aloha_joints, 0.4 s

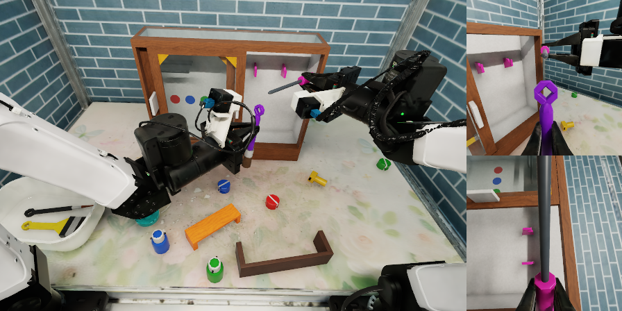R joints 5 69 38 31 -35 -88, 366 -171 300, 76 65 -1, 3 -2 100, 18. L joints -55 93 34 62 -5 0, 272 -55 236, 64 -76 6, -76 -65 1, 12. Camera -118 -12 522, 74 -2 -68, 1 -100 3
[-0.955, 1.622, 0.601, 1.085, -0.086, -0.008, 0.13, 0.095, 1.202, 0.658, 0.538, -0.614, -1.540, 0.19]

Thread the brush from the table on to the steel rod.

[-0.950, 1.651, 0.655, 1.163, -0.080, -0.004, 0.00, 0.095, 1.202, 0.658, 0.538, -0.614, -1.540, 0.04]
